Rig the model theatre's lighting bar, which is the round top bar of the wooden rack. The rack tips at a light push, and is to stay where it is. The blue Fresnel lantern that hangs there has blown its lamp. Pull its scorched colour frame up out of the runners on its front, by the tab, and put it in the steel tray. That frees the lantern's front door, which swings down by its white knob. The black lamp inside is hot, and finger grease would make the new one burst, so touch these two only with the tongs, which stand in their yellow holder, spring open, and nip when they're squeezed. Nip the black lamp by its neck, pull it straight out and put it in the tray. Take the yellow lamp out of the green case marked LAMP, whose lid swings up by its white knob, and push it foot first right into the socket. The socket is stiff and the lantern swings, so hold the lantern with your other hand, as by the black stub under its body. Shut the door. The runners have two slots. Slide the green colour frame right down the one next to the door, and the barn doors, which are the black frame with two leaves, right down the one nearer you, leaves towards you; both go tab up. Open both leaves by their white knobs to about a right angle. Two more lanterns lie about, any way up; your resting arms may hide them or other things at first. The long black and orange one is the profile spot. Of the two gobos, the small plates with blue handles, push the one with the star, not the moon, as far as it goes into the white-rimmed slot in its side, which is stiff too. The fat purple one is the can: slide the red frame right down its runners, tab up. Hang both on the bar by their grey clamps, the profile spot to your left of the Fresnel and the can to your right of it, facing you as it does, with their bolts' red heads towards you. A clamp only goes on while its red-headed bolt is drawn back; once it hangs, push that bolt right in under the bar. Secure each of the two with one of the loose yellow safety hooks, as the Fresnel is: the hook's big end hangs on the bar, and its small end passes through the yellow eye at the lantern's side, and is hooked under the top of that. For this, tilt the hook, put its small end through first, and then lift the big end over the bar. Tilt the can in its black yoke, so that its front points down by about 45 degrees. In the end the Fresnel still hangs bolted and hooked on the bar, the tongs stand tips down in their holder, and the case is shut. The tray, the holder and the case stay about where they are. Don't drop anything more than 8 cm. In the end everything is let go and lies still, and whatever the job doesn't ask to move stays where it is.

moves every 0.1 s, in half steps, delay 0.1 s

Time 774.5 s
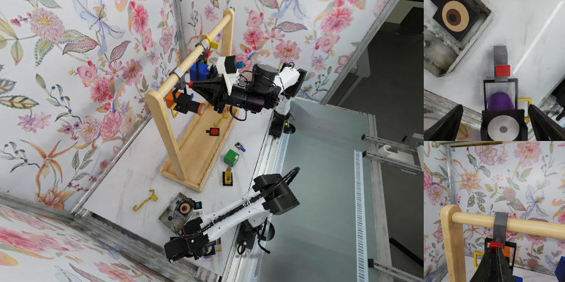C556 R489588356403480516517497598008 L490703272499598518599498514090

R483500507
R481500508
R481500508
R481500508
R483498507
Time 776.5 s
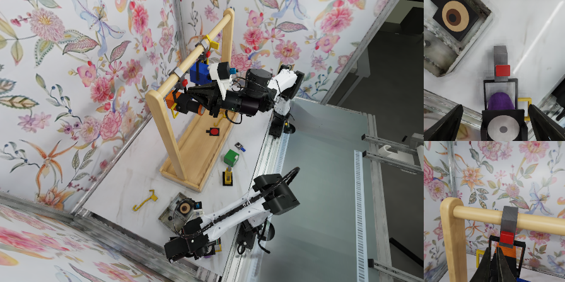C556 R486592354403482515516495599008 L490703272499598518599498514090

R537470516492504506500
R535466520490504507500
R531466525490504507500
R527468526489504505500
R526468524489504505500
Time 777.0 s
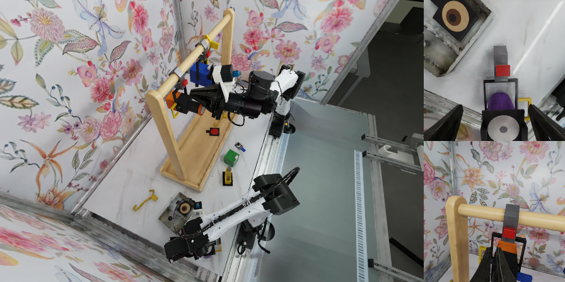C556 R488592353403482515516495599008 L490703272499598518599498514090

R524470522491502504500
R524470522491502504500
R524470522491502504500
R524470522492502506500
R524470522492502506500
R524470522491502504500
R523470521491502504500
R523470521491502504500
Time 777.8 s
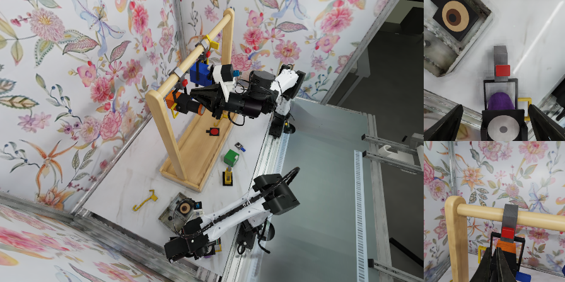C556 R488592353403482515516495599008 L490703272499598518599498514090

R523470521491502504500
R523470521492502506500
R523470521492502506500
R523470521491502504500
R523470521491502504500
R523470521491502504500
R523470521491502504500
R523470521492502506500
R523470521492502506500
R523470521491502504500
R523470521491502504500
R523470521491502504500
R523470521491502504500
R544476526489504502500
R563484530490506499500
R586494539488508496500
R600496549483512497500
R592494554482514498500
R585502563481516496505
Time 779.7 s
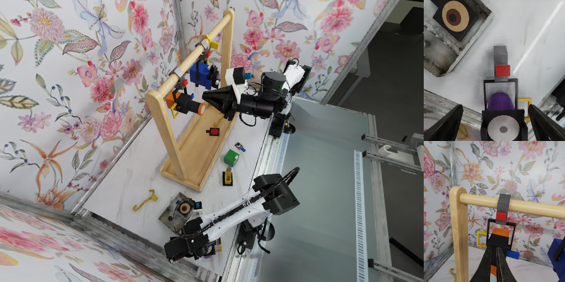C556 R500596355402487517518493598008 L490703272499598518599498514090

R578512570482518495505
R577522572484518494500
R569526579482518495505
R563530583481518496505
R558534587481518496500
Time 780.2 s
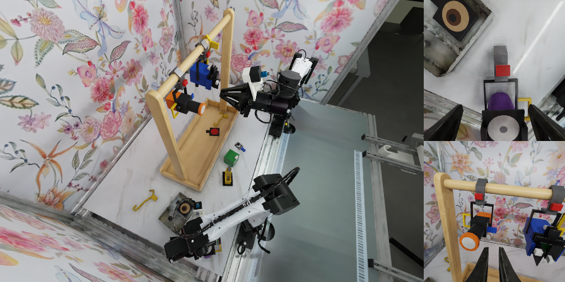C556 R511602364403492524524493597015 L490703272499598518599498514090

R547536589482518495500
R540540589485518496500
R531542585488518496500
R522544579491516497505
R513538573491516497505
